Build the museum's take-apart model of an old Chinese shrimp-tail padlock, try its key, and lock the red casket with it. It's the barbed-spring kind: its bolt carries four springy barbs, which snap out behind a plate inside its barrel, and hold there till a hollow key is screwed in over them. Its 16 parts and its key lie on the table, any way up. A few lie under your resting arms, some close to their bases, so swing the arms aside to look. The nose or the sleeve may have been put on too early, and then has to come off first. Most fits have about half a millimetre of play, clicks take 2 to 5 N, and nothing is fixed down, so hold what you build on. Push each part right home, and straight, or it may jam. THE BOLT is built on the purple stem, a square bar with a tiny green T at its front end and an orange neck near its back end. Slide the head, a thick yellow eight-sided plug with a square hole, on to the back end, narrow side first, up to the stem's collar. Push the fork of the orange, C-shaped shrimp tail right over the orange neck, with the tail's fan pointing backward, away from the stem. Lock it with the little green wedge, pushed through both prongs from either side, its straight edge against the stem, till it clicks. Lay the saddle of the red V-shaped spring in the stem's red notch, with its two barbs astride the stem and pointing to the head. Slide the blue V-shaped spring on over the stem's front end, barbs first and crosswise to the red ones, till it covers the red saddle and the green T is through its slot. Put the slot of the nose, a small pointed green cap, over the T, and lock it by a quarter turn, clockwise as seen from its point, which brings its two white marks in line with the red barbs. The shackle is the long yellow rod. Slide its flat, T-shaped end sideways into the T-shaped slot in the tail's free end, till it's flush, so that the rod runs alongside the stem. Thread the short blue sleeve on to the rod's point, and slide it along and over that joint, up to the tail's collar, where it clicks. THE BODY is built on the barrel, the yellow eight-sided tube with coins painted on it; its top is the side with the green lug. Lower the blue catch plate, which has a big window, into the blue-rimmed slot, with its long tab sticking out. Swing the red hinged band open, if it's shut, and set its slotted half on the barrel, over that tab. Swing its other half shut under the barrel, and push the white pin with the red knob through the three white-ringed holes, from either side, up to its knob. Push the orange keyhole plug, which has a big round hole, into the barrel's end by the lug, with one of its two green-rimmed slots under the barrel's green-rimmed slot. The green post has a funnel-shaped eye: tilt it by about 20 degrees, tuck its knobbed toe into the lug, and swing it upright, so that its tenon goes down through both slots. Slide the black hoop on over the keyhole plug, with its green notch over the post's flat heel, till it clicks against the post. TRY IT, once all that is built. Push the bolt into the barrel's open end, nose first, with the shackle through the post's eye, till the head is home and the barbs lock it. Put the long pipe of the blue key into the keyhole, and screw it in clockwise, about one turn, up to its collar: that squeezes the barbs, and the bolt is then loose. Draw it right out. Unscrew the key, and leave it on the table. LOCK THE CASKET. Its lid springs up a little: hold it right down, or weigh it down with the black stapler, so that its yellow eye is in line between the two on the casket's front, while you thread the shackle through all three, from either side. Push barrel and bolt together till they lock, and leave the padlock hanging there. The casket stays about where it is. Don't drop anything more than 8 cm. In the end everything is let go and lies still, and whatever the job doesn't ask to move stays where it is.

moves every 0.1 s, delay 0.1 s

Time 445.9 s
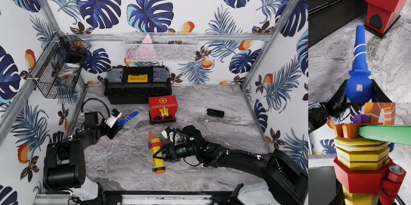C551 R500686324408538495536591519041 L452702377551560562575504434036

R524507533491528495490 L517436492500476503490
R525505533492528496490 L512433486503475499490
R528507532492529497490 L510431481506474497490
R530508530491529497490 L508432472507476492490
